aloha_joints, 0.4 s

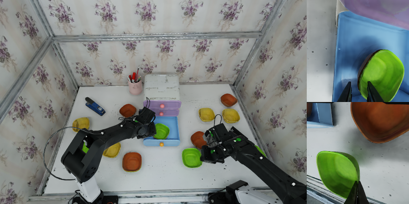R joints 20 60 38 -53 -16 26, 170 -194 82, 14 34 -93, -4 -94 -35, 2. L joints -37 100 65 -24 0 -45, 332 55 62, 38 -29 -88, 8 -94 34, 26. Camera -129 51 877, 64 -2 -77, -3 -100 0
[-0.645, 1.739, 1.133, -0.425, -0.008, -0.794, 0.28, 0.347, 1.049, 0.666, -0.933, -0.280, 0.451, 0.02]

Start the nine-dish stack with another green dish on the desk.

[-0.646, 1.739, 1.131, -0.423, -0.010, -0.794, 0.00, 0.299, 1.079, 0.515, -0.772, -0.347, 0.461, 0.00]
